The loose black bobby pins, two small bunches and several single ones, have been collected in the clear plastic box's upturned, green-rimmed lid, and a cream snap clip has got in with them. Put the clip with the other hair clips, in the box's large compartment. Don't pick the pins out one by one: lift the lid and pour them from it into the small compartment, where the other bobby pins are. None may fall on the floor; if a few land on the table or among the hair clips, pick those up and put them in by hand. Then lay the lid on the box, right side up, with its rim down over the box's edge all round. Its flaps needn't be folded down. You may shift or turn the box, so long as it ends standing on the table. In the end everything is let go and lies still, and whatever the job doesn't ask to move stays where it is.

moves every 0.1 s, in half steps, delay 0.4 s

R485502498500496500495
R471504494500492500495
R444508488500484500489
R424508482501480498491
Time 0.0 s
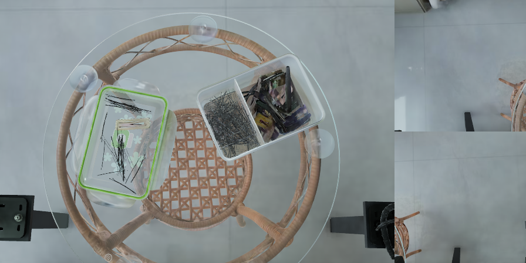C579 R613638320501587549600501496094 L391640324502588547600499497094

R416502477505478499495
R417498475507478500492
R420498478507478500492
R418500481506478501500
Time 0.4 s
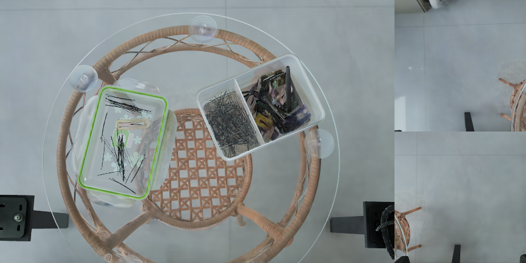C579 R608641319497589546600501503084 L391640324502588547600499497094

R438498486506484501500
R440498487508486502492
R437496485509484501492
R420498482508478502500
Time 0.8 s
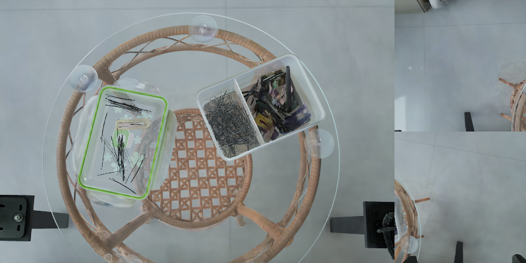C579 R593643316490589545598501521074 L391640324502588547600499497094

R440496487508484502500
R442496488508486502492
R437498488508482502492
R420500482507476504500
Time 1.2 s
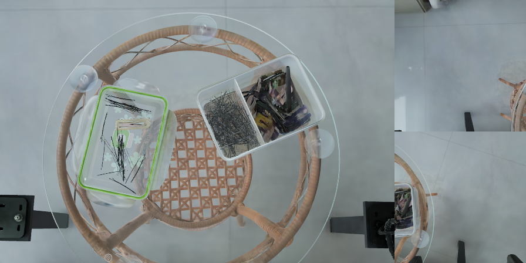C579 R581644313484589542594501534066 L391640324502588547600499497094

R439502489505482503500
R437504492503484502493
R430508493502482501493
R414512488502476501500
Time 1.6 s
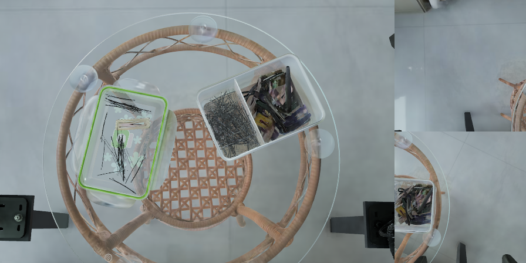C579 R569645310478589541588500547059 L391640324502588547600499497094

R438506495503484502500
R439502493505484503493
R432502492505480503493
R415506486503474502500
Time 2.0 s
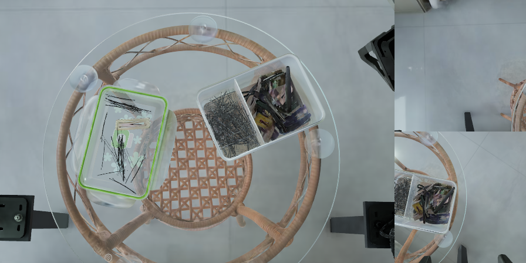C579 R558647307473589537581500559052 L391640324502588547600499497094

R434502493502482504500
R433496495504480505493
R425488490506476506492
R405490483506468506500
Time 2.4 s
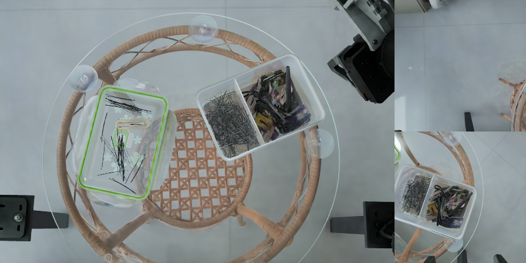C579 R548649304469589533572500569045 L391640324502588547600499497094

R423490489506474506500
R427490489504474505500
R422488486504470505500
R404490477503464507500
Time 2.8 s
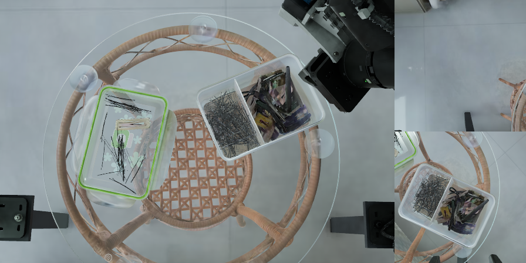C579 R537652301467590528564500577038 L391640324502588547600499497094

R424494480503470507500
R426496479501470505500
R420492478501468505500
R403494472501462505500
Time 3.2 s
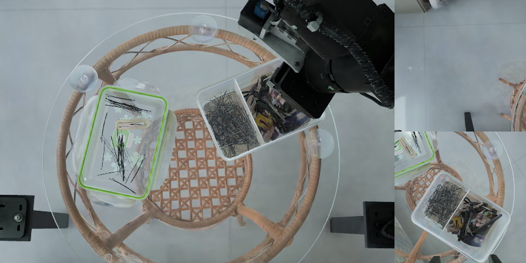C579 R527653299465590524554498584038 L391640324502588547600499497094

R427496474500470504500
R429500474499468502500
R425498473499466502500
R413500466497462501500
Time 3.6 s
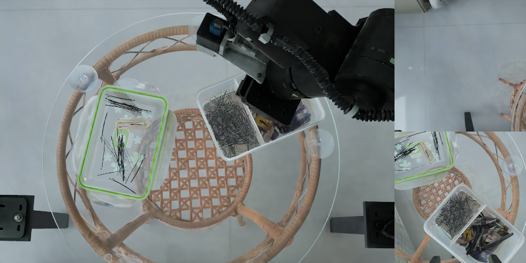C579 R515655297462591519542498591038 L391640324502588547600499497094

R413510459495460497500
R424514459494462494500
R436512464494466494500
R453508465494472494500
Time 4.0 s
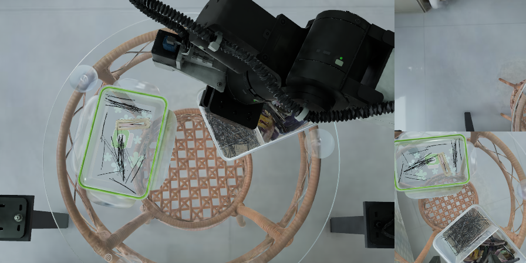C579 R503656295459590515529497596038 L391640324502588547600499497094

R464506471495478497500
R472504474495482497500
R476502478496486500500
R477502479496488500500
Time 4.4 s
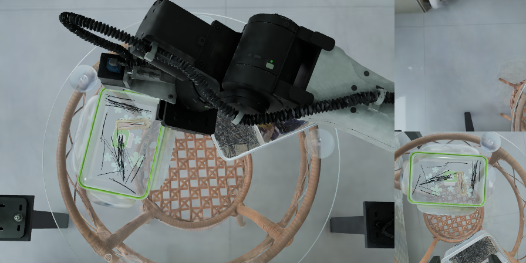C579 R489658292458590508513497599038 L391640324502588547600499497094

R482504480496488500500
R481504481496488500500
R481504481496490500500
R481504481496490500500
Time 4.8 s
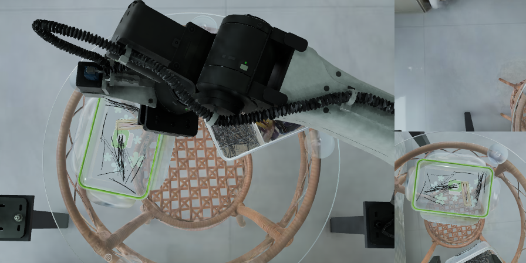C579 R484658291457590506508497600038 L391640324502588547600499497094

R484504481497490498500
R491506480495490497500
R497506482495492497500
R502506480495492497500
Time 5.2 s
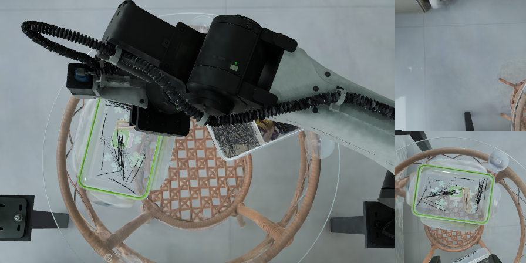C579 R481658291456590506506497600038 L391640324502588547600499497094

R501506482495492497500
R501506482495492497500
R500506484495494497500
R500504488
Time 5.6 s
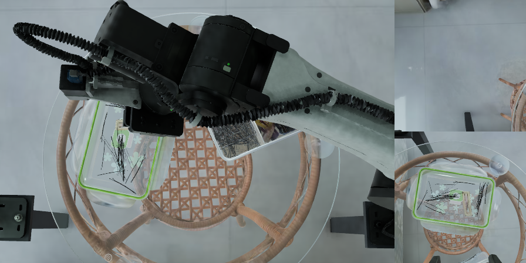C579 R479658290455589505505496600038 L391640324502588547600499497094

R499502495
hold
hold
hold
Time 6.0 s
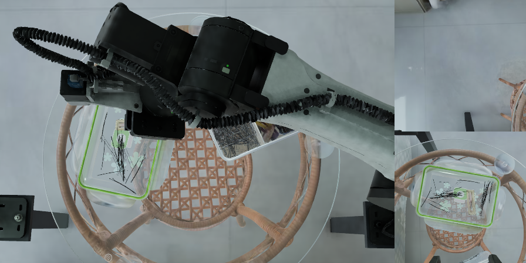C579 R479659289456590503502498600038 L391640324502588547600499497094

hold
hold
R483506509504500505500
R470510515505498510500
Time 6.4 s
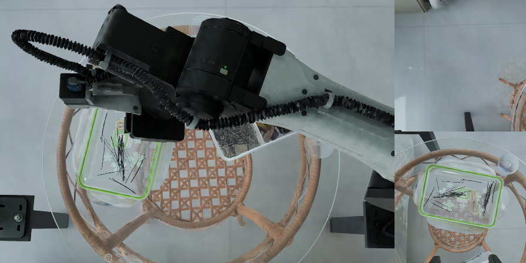C579 R479659288457590501501499600038 L391640324502588547600499497094

R462538521506496509500
R459566525506496506500
R466566522505496503500
R467568524503496502500
R466570526505496503500
R469574524503496502500
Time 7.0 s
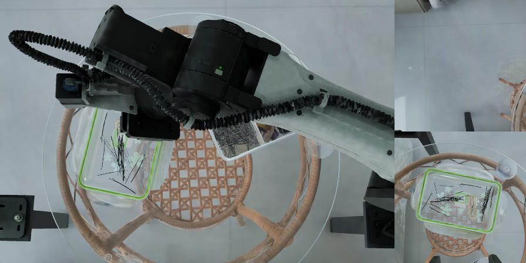C579 R477661289455589502500498600038 L391640324502588547600499497094

R474588524501498498500
R472590527501498498500
R474582528
R478584529503498499500
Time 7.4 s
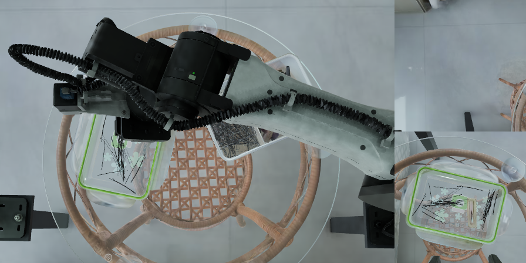C579 R474672290458591501497497600038 L391640324502588547600499497094

R481578528501498498500
R483572527
R488562523501500498500
R492548521
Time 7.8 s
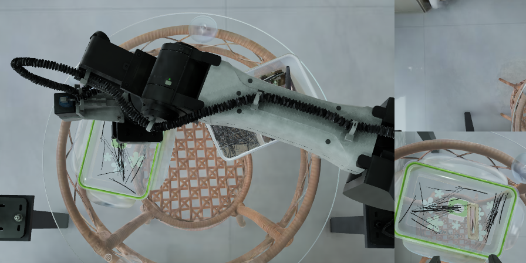C579 R471686291461592500495498600038 L391640324502588547600499497094

R496542519500502500500
R500538516
R502540515499502497500
R503538514
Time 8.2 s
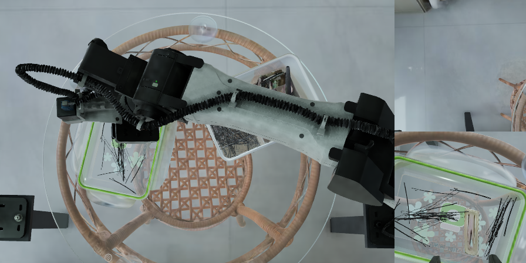C579 R469696293464593499493499600038 L391640324502588547600499497094

R503538514
R503534514499502497500
R503534514
R503530514
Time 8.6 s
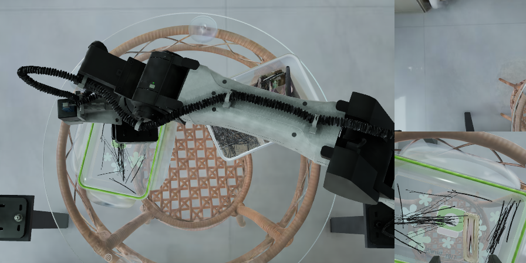C579 R469700293464593498493499600038 L391640324502588547600499497094

R502522515
R502516515
R503514514
R503516514
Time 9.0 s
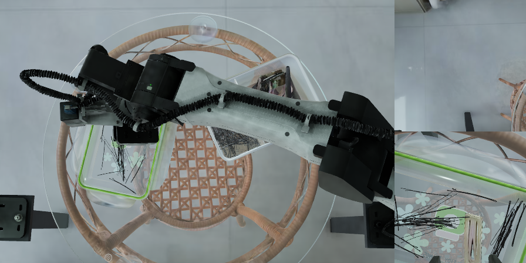C579 R469703293466594498492500600038 L391640324502588547600499497094

R503516514
R504514512
R502510508
R501504503
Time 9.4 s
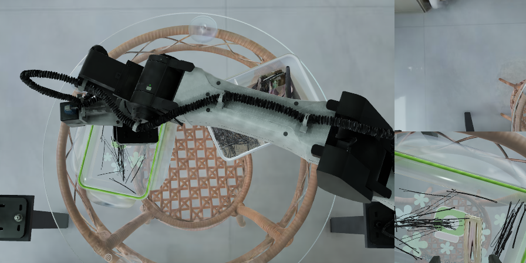C579 R469703293466594498492500600038 L391640324502588547600499497094

hold
hold
hold
hold
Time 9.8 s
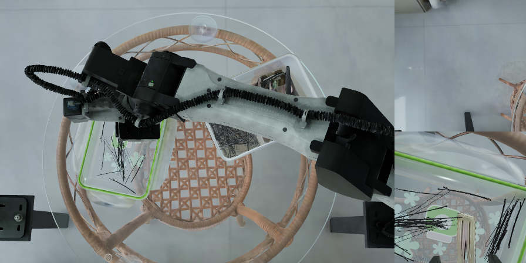C579 R469705295466594498494499600038 L391640324502588547600499497094

hold
R500516500498502499500
R500528500498504499500
R499536502
R499534502500506500500
R495526504500506500500
R494518506501506503500
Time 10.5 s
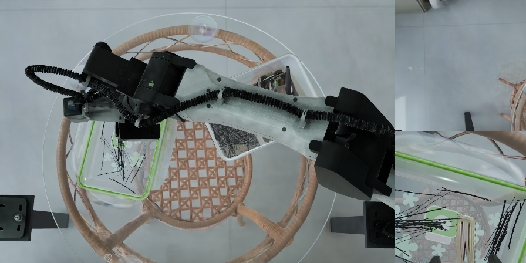C579 R469706295466594498494499600038 L391640324502588547600499497094

R491514506501508503500
R494516506501508503500
R495516504501508503500
R498516503500506500500
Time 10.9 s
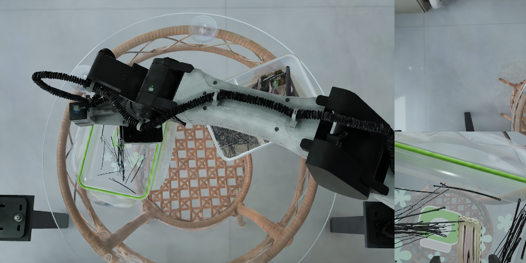C579 R470712295467595498494500600038 L391640324502588547600499497094

R498508503500506500500
R498506503500506500500
R498506503500506500500
R501508503500506500500
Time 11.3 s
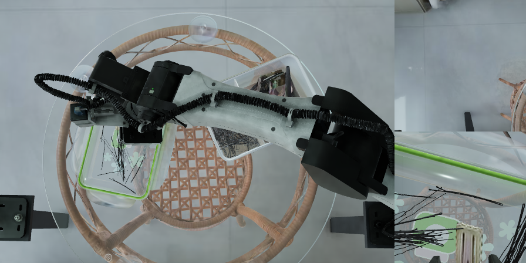C579 R469714295466594498494500600038 L391640324502588547600499497094

R501508503499506497500
R502508501499506497500
R503506502
R503506502
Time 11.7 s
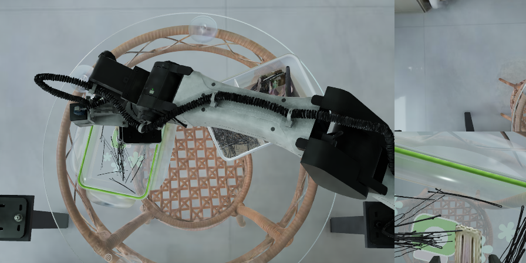C579 R469714295465594498494499600038 L391640324502588547600499497094

R503506502
R503506502
R503506502
R502506501
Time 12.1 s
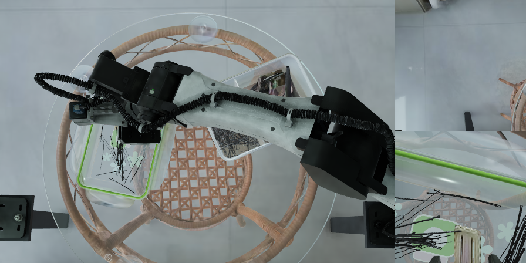C579 R469714296465594499496500600038 L391640324502588547600499497094

R503506499
R503506499501500498472
R503506499501500498472
R504506500501500498486
R504506500501500498494
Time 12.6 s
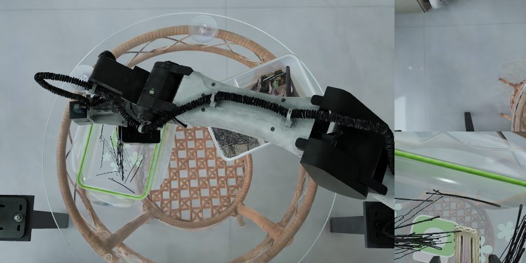C579 R469714296465594499497500600038 L391640324502588547600499497094

R504506500501500498495
R504506500501500498495
R525498497496510488490
R545492492490522478490
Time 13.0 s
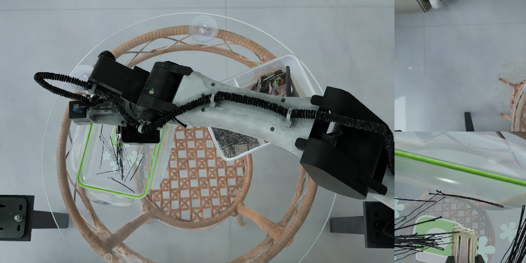C579 R468714295465594498497501600016 L391640324502588547600499497094

R556460492488534474504
R567428494485542470500
R570394496485548475500
R563362500488550486500
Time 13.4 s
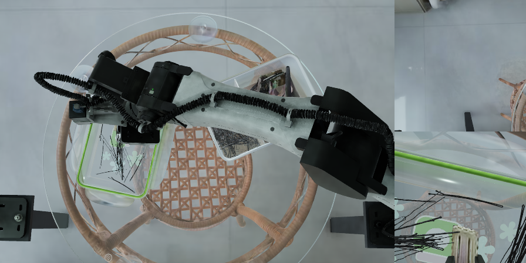C579 R469714296465594499498501600016 L391640324502588547600499497094

R566348507491552492490
R551364508496540500490
R556344512497540505504
R534360509500528512500
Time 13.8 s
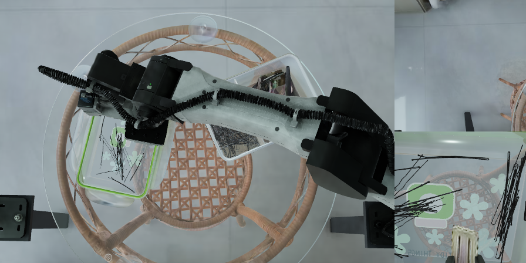C579 R477711295479598499518505598016 L391640324502588547600499497094

R551354512500534512500
R566352514501540510490
R557368511501532510490
R571382510500532507504
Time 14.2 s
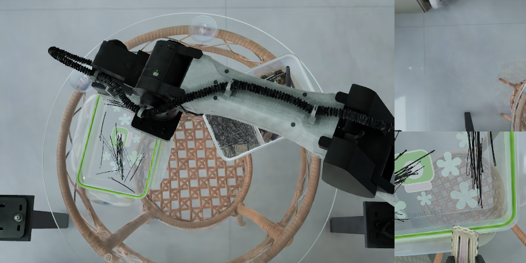C579 R485703296488599499538506592016 L391640324502588547600499497094

R580400506498534503500
R582412503496532502500
R586410508498536503490
R591412508500538504490
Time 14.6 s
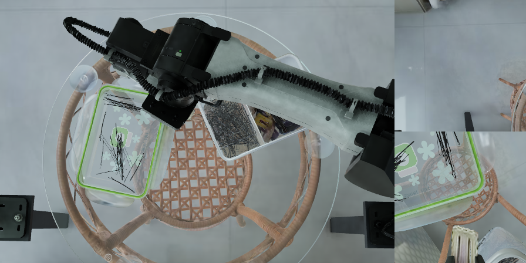C579 R492692299487599501552506585016 L391640324502588547600499497094

R587416506501534505504
R589426507501536505500
R590436510501536505490
R584444508503534507490
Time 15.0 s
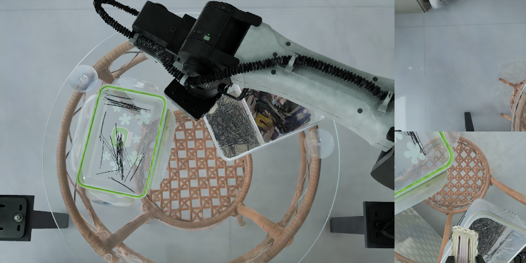C579 R503688301492600500565505575016 L391640324502588547600499497094

R577454511505534508504
R567460512506532509500
R556464512508530510500
R538460514509524512490
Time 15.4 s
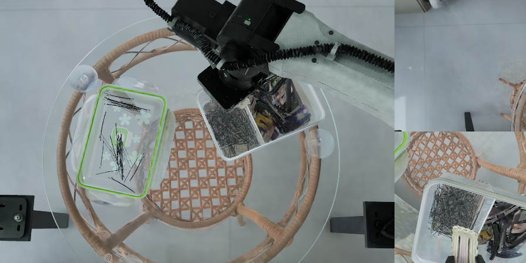C579 R517686303497600499578503562016 L391640324502588547600499497094

R530460509509518512490
R523460505509514512504
R521460501507512511500
R518458501507510511490
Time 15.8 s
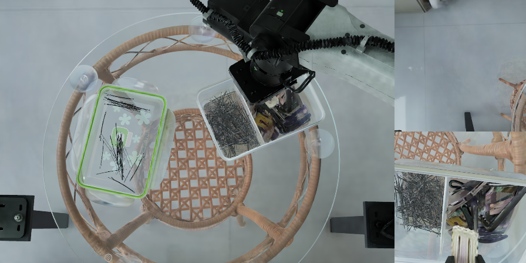C579 R529688304502600498587499550016 L391640324502588547600499497094

R515456502509508512490
R515456502509508512504
R515456502509506512500
R513456501509506512490
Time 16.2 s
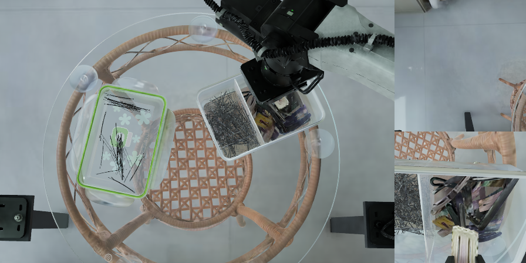C579 R533691304504600497590498544016 L391640324502588547600499497094

R511454502509506512490
R505452503509506512504
R502448504509504512500
R501448503509504512490
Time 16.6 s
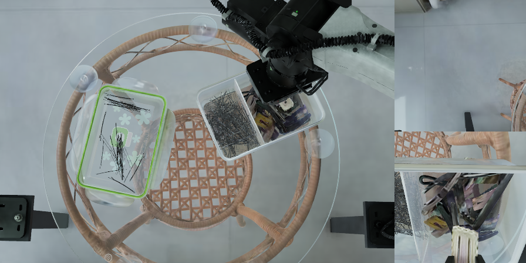C579 R535692304505600496591497542016 L391640324502588547600499497094

R501448503508502514490
R501448503508502514504
R499452502509502512500
R498464499505500510500
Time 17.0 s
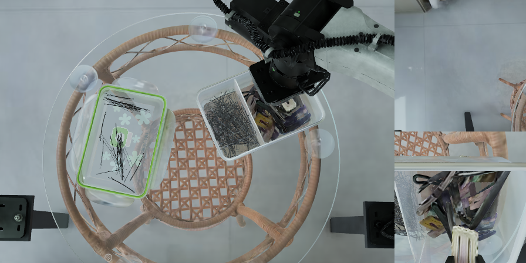C579 R536693304506600496591496541016 L391640324502588547600499497094

R498480496501500505490
R498492496
R498498496497500501504
R499498497
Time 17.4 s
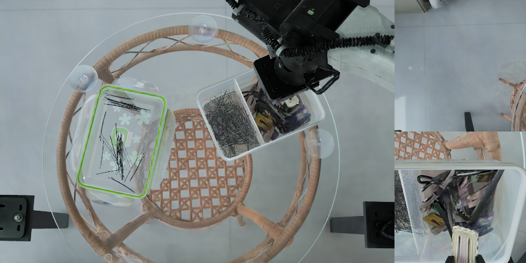C579 R537688305501600500592499539016 L391640324502588547600499497094

hold
R498498499500500500490
hold
R498498499500500500504
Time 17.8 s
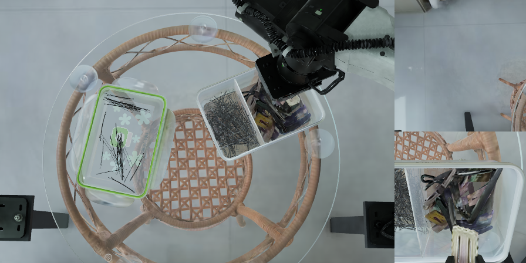C579 R537687305500600501592500539016 L391640324502588547600499497094

hold
hold
R498502499500500500490
hold
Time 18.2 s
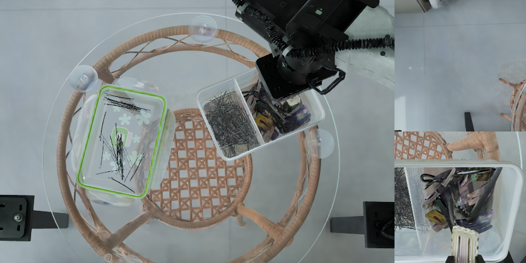C579 R537687305500600500592499539016 L391640324502588547600499497094

R490508508502500504504
R481516516506500509500
R480536518508500510490
R480556518510500511490
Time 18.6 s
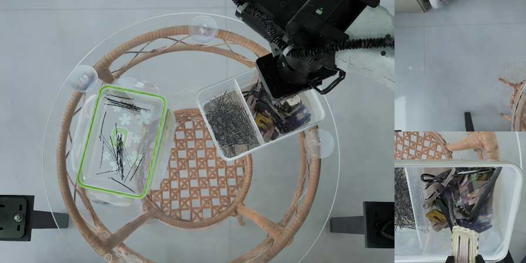C579 R537686305500600500592499539016 L391640324502588547600499497094

R492574509506500506504
R497570505502500504500
R496560507502500504490
R496550507
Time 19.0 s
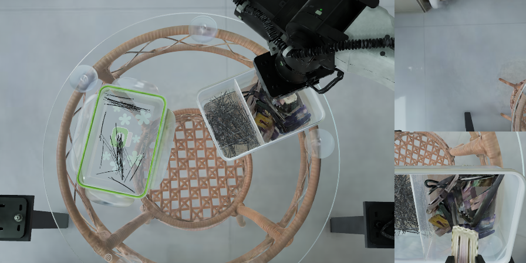C579 R536688306498600502592501539016 L391640324502588547600499497094

R501548503502500501504
R504544500498500499500
R505540499
R507540497497500498490
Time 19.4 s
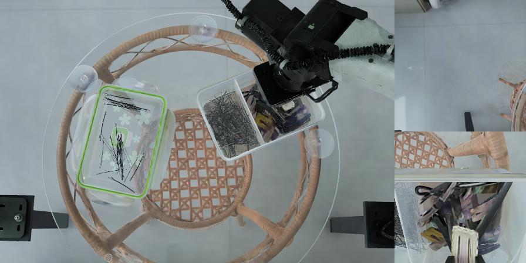C579 R536696305498600502592501539016 L391640324502588547600499497094

R509542496
R509542496496500495504
R511542497496500495500
R508538498496500495490
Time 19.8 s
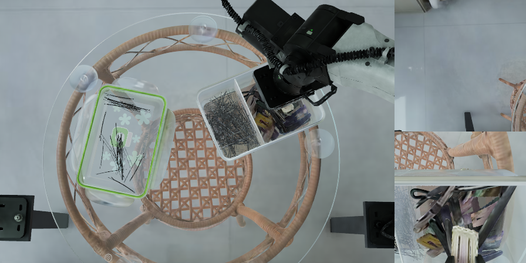C579 R537699305498600502592501539016 L391640324502588547600499497094

R508538498
R507536500498500496504
R507534500
R507534500
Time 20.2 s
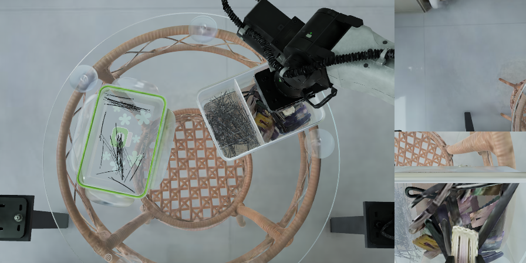C579 R537700304498600502592501539016 L391640324502588547600499497094

R507532500498500496490
R507528500
R503518502499500497504
R501506503
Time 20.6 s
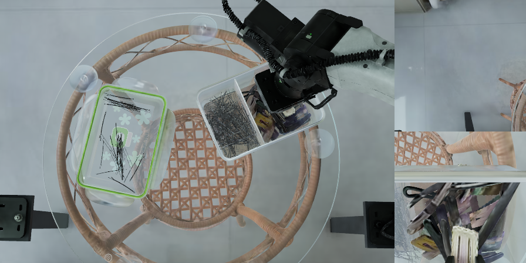C579 R538701304499600501592501539016 L391640324502588547600499497094

hold
R500500500500498500490
hold
R501500498498498499504
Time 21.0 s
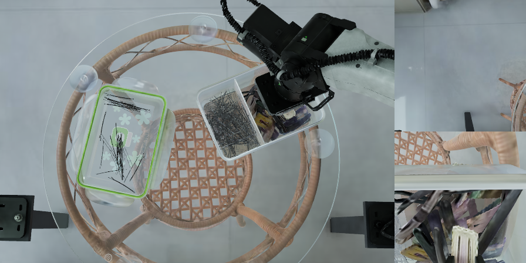C579 R538705304500600500592500539016 L391640324502588547600499497094

R501500498498500499514
R503500499498500499514
R503500499500500500509
hold
